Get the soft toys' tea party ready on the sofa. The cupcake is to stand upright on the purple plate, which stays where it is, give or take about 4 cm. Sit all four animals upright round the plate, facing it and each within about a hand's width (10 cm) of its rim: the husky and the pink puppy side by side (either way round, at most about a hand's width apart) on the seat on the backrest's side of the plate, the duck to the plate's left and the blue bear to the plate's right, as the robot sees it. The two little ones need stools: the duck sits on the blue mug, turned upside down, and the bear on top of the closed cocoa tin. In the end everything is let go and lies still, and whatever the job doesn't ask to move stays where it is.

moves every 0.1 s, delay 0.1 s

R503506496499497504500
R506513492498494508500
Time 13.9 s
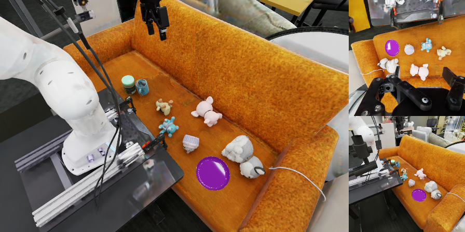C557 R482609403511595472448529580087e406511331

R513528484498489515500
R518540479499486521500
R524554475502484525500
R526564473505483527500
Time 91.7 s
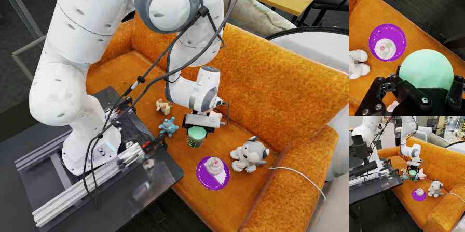C557 R525707354493596471402498519083e490542349

R561526444503488500490
R562529444503488500490
R562531444503488500490
R563535445503488500490
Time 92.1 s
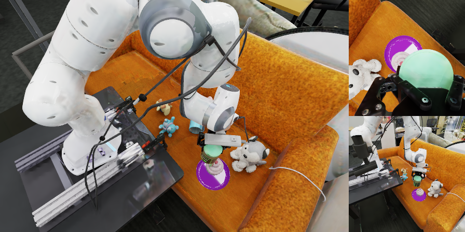C557 R542711334495596472401498510083e495548338

R563538445502488500490
R563543447502488500490e521559460
R562547448502488500490
R559555452502489500490
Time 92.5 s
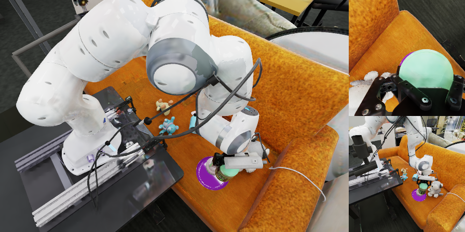C557 R560718312499596473400498498083e500561325

R556562455503489501490
R546568466503490501490
R538572475503491501490
R526564488502494501490
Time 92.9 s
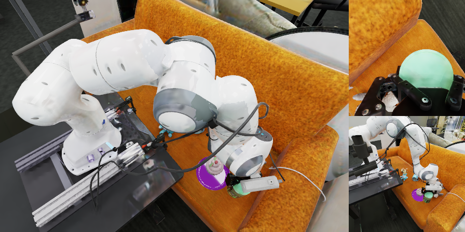C557 R573732299501597474401498488083e503577317

R517555497501497501490
R512538503
R510524504
R508514503
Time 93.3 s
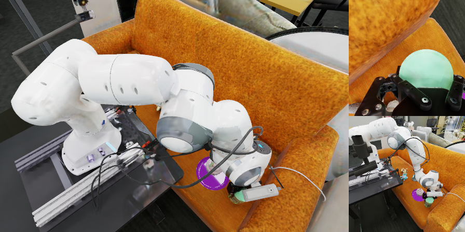C557 R575744297502597475401498485083e504590315

R506509502
R503508503
R501509504
R500509504
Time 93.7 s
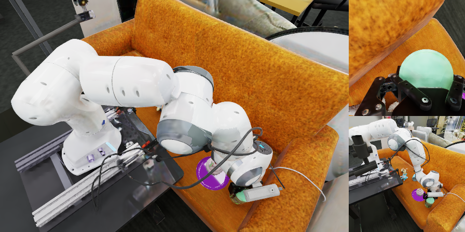C557 R577744297502597474401498485083e504592315

R500508502
R500505499
R500501498
R501499498
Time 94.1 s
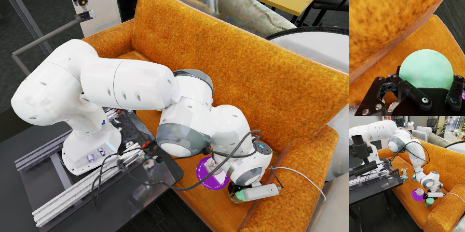C557 R577747298501597475401497485083e504595314

R501498499
R500498501
R499498501
R499499501
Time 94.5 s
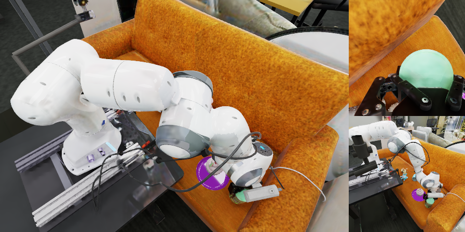C557 R577747298501597476401498485083e504595314

R498499500
R498499500
R498499500
R498499500
R498499500
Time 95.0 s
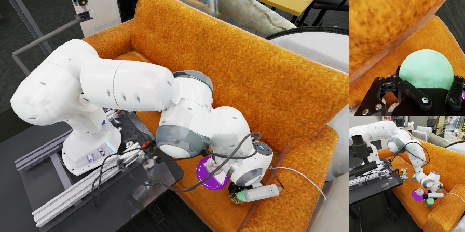C557 R577747298501597475401498485083e504595314

R498499500
R498499500
R499498500
R499498500
R500498500
R500498500
R499500499
R498503497
R497505496500501499490
R496507496
R497510496
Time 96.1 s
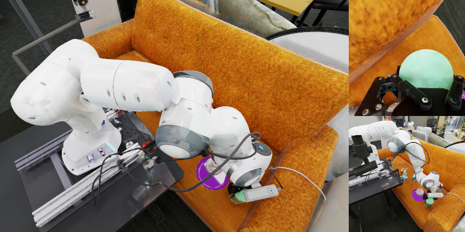C557 R576747297501597475401497485083e504595314

R499510497
R501512499500501497490
R502514499500501497490
R503514500501500497490
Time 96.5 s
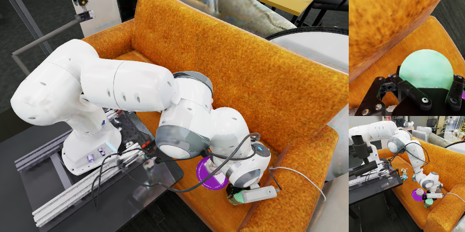C557 R574748296500597475401496485083e504595314

R505516501501500497490
R507517501501500496490
R509516500501500496490
R510517500501500496490
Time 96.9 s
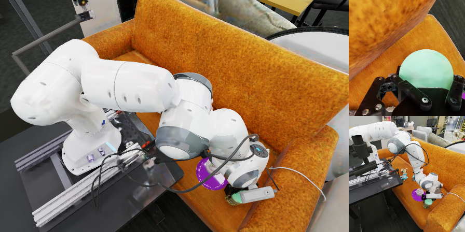C557 R573750297499597475401495486083e503597314

R511518500500500496490
R511517500500500496490
R510514500500500496490
R510512500501500496490
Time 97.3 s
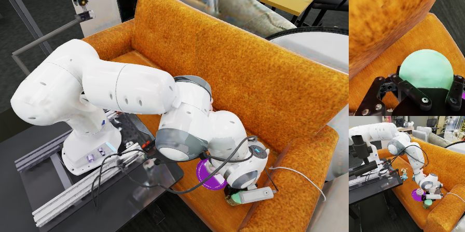C557 R573752297499597475401495486083e503599314

R509511500501500496490
R509511500501500496490
R500500500500500500490
R500500500
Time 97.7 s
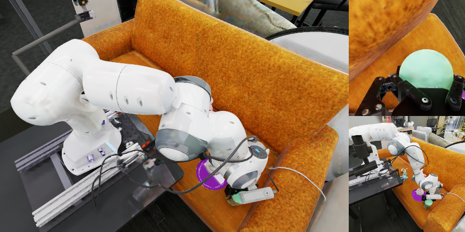C557 R574752296500597475401496486083e503599314

hold
hold
R499500500500500500514
hold
hold
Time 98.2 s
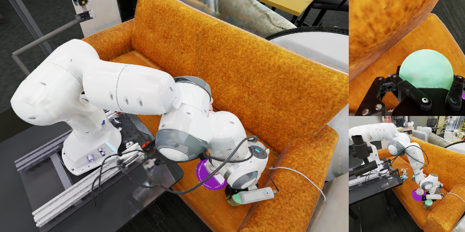C557 R574752296500597475401496486086e503600314

hold
hold
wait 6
R499491504
R499481506
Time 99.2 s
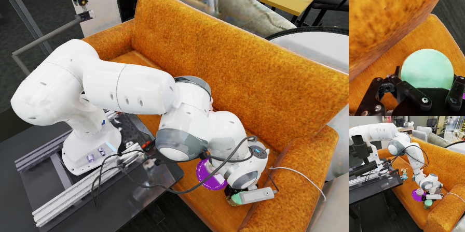C557 R574752296500597474401496485088e503599314

R500461512
R499443516501501500500
R491443523501513505500
R481449529502525510500
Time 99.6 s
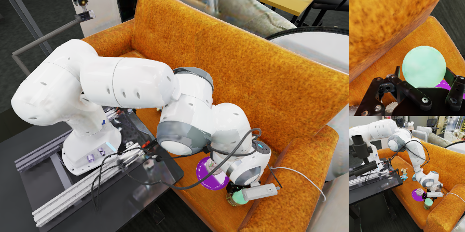C557 R575744298500597474401496486088e504591315

R469464537501534515500
R462476543501538517500
R457488546499539518500
R456494547498539518500
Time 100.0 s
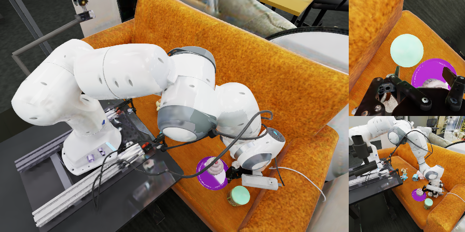C557 R568732308480595478403484518088e504581318

R458498547497539517500
R461499547496539516500
R463502547495538516500
R463505548494538516500
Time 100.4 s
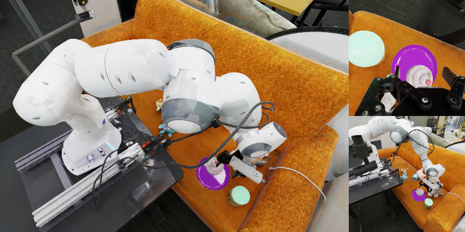C557 R553730322457589487422470555088e505581322

R463509549493538516500
R463510550493538516500
R463511551493538515500
R463511552493538515500
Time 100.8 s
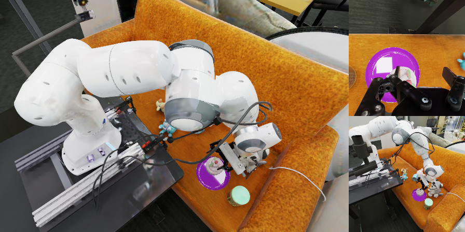C557 R540731336441581499453466582088e506583325

R462511552493538514500
R460511553493538514500
R458510554493538513500
R459511555493539512500
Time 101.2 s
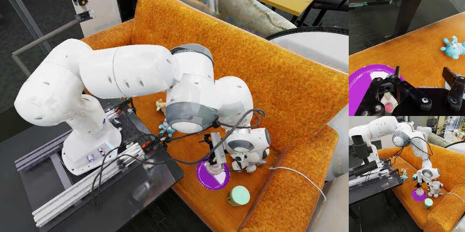C557 R528734350433572516491471595088e506587326

R460513556494539510500
R460513556495540509500e498500488
R460514556496540508500e498501484
R460514556496540507500
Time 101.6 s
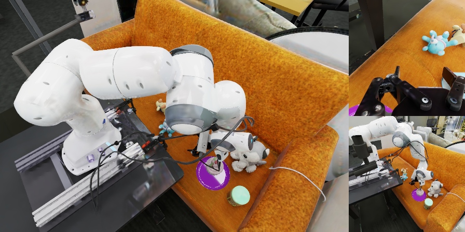C557 R515738366435567536530480593088e506587325

R463515553498539506500
R466515551499538505500
R476515542501530503500
R485514535502523502500
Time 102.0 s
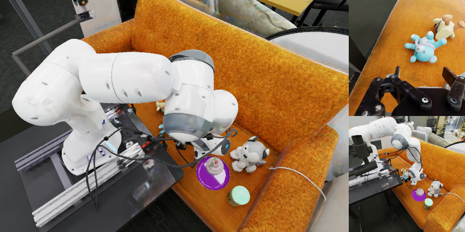C557 R502744380448566554563487577088e506589321

R498509524502515501500
R506504518502510500500
R511500513502507499500
R512498512502505499500
